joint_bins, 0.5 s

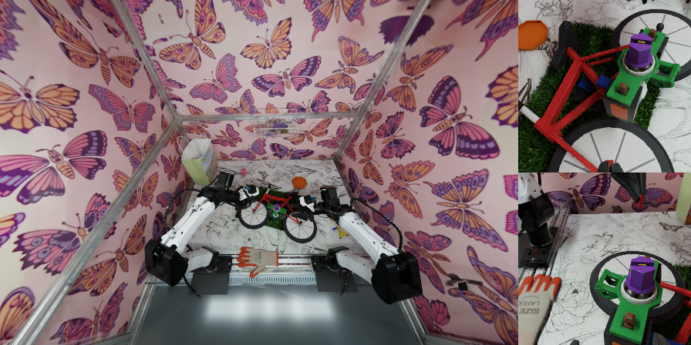R joints 12 63 38 -24 -71 -47, 193 -105 212, 2 97 -24, 100 -2 0, 41. L joints -22 73 63 -47 42 52, 239 88 237, 14 -79 -60, -99 -10 -10, 3. Camera -116 49 883, 64 1 -77, 0 -100 -2

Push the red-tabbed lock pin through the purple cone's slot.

128 128 128 128 128 128 114 94 126 112 174 140 94 0
